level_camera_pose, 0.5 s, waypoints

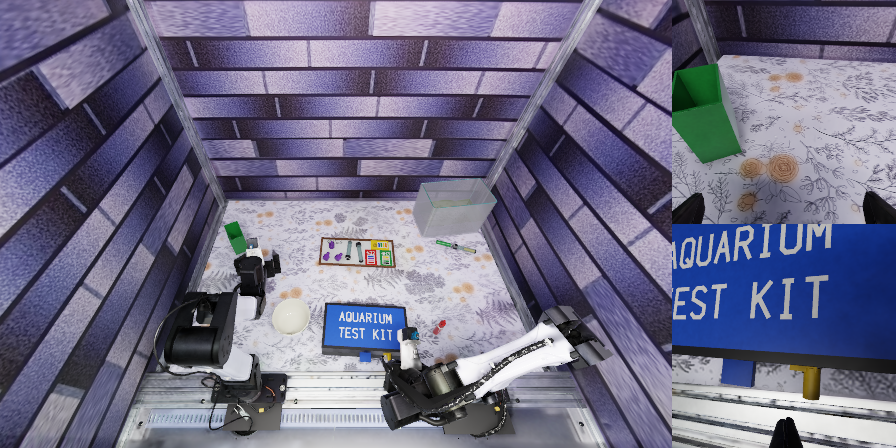R 146 788 178, -28 80 53, 95 32 1, 0. L -263 785 523, -18 34 92, 98 4 17, 94. Camera 886, 0 76 65, 100 0 0
R537697295472580553595532501000 L434696381482534592598504517094

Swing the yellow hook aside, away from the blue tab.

R534706298471581550595532503000
